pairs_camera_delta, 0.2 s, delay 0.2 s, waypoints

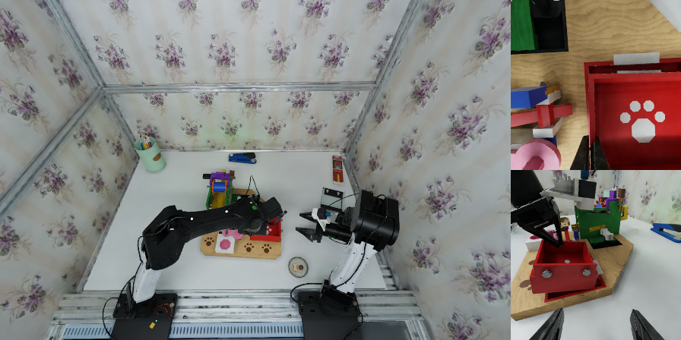R 182 209 881, -93 -19 33, 36 -71 61, 61. L -11 230 873, -2 37 93, 100 9 -2, 4. Camera 887, 0 -64 -77

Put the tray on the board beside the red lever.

R: position x=+0 y=-2 z=-2 rotation rx=+0.2 ry=-0.3 rz=-0.1 grip=-1 | L: position x=-2 y=-2 z=-1 rotation rx=-0.2 ry=-0.3 rz=+0.2 grip=-4
